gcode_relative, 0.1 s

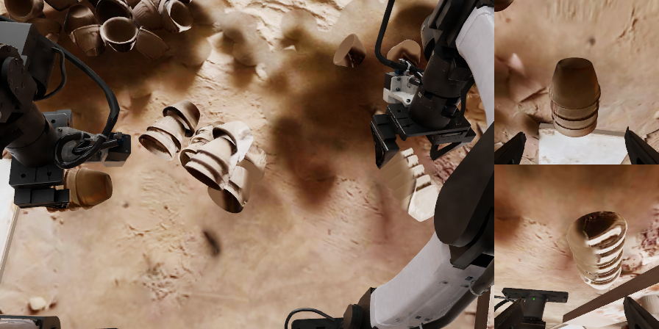R 265 -322 117, -29 -4 -96, 14 -99 0, 90. L 249 214 106, -1 1 -100, -100 -9 1, 91. Camera 7 -12 681, 40 -8 -91, -5 -100 7

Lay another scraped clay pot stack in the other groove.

T1 G91 G1 X2.1 Y-0.9 Z-5.3 A-0.1 B-0.1 C0.1 S90.5
T2 G91 G1 X0.0 Y0.0 Z0.0 A0.0 B0.0 C0.0 S91.8
